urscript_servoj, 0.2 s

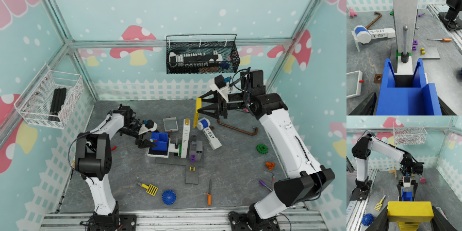R joints 15 92 105 -49 -64 -33, 319 -60 418, 11 96 -25, 99 -11 1, 55. L joints -5 111 83 -64 61 95, 343 129 147, -8 -87 -49, -99 11 -2, 78. Camera -121 48 892, 63 -1 -77, -1 -100 0
servoj([0.2634, 1.5975, 1.8369, -0.8596, -1.1199, -0.5838]) # right
rq_move(107) # right
servoj([-0.0851, 1.9424, 1.4567, -1.1231, 1.0600, 1.6503]) # left
rq_move(46) # left

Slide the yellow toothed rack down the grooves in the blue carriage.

rq_move(219) # right
servoj([-0.0825, 1.9410, 1.4522, -1.1325, 1.0566, 1.6494]) # left
rq_move(43) # left
